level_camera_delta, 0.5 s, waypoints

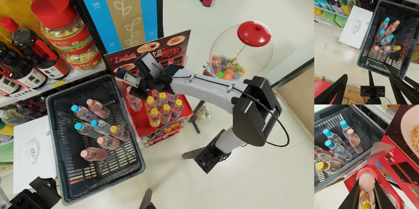R -110 569 289, -65 75 14, 22 2 97, 28. L -298 406 -81, -30 90 32, 73 0 68, 92. Camera 830, 0 93 36, 100 0 0

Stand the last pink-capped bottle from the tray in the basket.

R503392500506502510484 L500500500
